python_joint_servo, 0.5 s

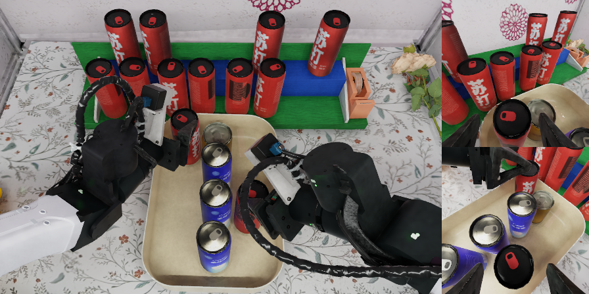R joints 45 62 45 -23 -2 -1, 227 -63 184, 52 56 -64, 74 -68 1, 67. L joints -33 83 36 31 -6 -2, 370 84 177, 86 -43 -27, -45 -89 0, 66. Camera -5 8 700, 52 -1 -86, 0 -100 1
right.servo_j([0.786, 1.078, 0.782, -0.406, -0.035, -0.017])
right.gripper.move(0.067)
left.servo_j([-0.571, 1.457, 0.625, 0.547, -0.107, -0.043])
left.gripper.move(0.066)

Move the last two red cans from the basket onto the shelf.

right.servo_j([0.786, 1.119, 0.719, -0.281, -0.044, -0.017])
right.gripper.move(0.076)
left.servo_j([-0.571, 1.572, 0.628, 0.691, -0.109, -0.037])
